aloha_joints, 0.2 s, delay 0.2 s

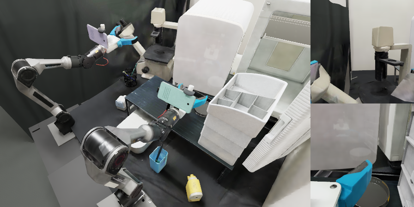R joints 7 77 -28 -3 -40 140, 462 -220 235, 99 8 -7, 8 -100 -1, 118. L joints -2 79 -50 -4 -33 144, 519 279 347, 98 -2 20, -2 -100 -1, 122. Camera -99 -497 789, 51 47 -72, 68 -73 0
[-0.038, 1.388, -0.877, -0.075, -0.583, 2.522, 1.00, 0.118, 1.338, -0.494, -0.052, -0.701, 2.440, 0.97]

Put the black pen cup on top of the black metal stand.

[0.010, 1.266, -0.686, 0.099, -0.369, 2.368, 1.00, 0.229, 0.800, -0.388, 0.066, -0.055, 2.598, 0.85]
